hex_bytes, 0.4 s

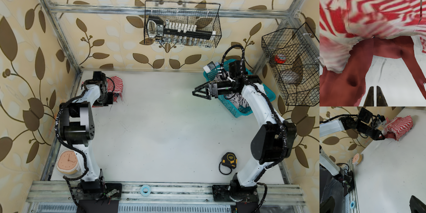R 169 675 525, -94 32 9, 29 66 70, 94. L -283 896 607, -4 95 30, 100 2 8, 2. Camera 961, 1 84 55, 100 -1 0

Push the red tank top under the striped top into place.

80080080080080080000D8967FC9B57F88097FBFFF
